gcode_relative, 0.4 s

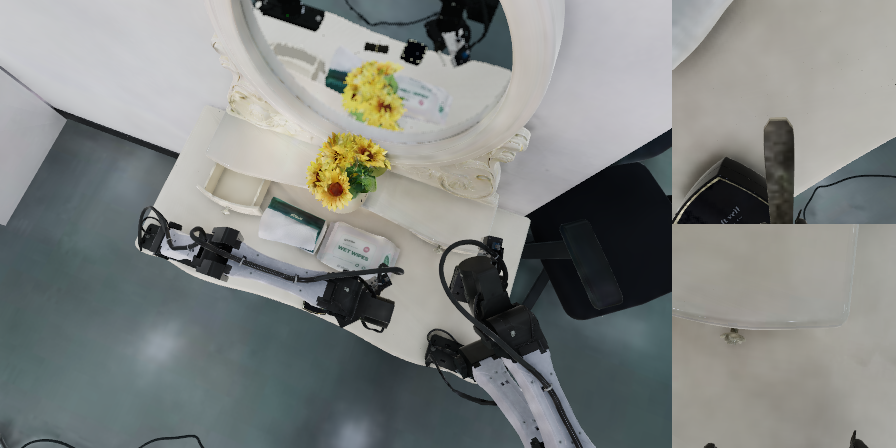R 176 -304 333, 52 7 -85, 14 -99 0, 53. L 20 -65 238, 1 -1 -100, -67 -74 0, 8. Camera -33 -76 1238, 22 10 -97, 36 -93 -1

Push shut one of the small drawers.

T1 G91 G1 X0.0 Y0.0 Z0.0 A0.0 B0.0 C0.0 S54.1
T2 G91 G1 X-1.9 Y-11.0 Z-38.3 A0.0 B0.4 C7.0 S0.0
